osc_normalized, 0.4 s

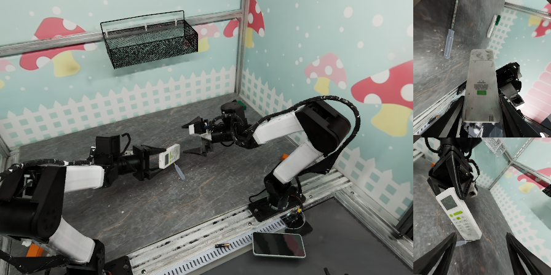R 265 -81 177, 46 86 -21, 76 -27 59, 83. L 228 23 154, 14 -94 -32, 36 -25 90, 54. Camera -416 156 759, 71 -33 -63, -43 -90 -1

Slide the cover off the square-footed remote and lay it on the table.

[-0.063, -0.095, 0.022, 0.014, 0.861, -0.352, -0.79, -0.210, -0.063, -0.130, 0.448, -0.409, -0.048, 0.71]
